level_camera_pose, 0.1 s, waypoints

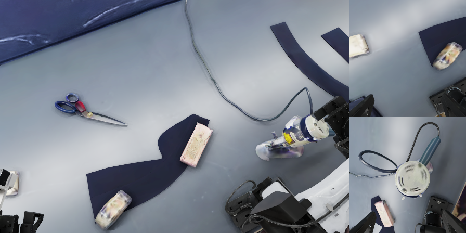R 375 556 200, 1 93 36, 59 29 -75, 91. L -347 578 2, 3 95 30, 100 -1 -8, 94. Camera 801, 0 92 39, 100 0 0
R594639300501593536559529425091 L413644250503595530600499492094

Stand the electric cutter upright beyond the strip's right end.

R597645303496595530557527422093 L413645250503595530600499491094
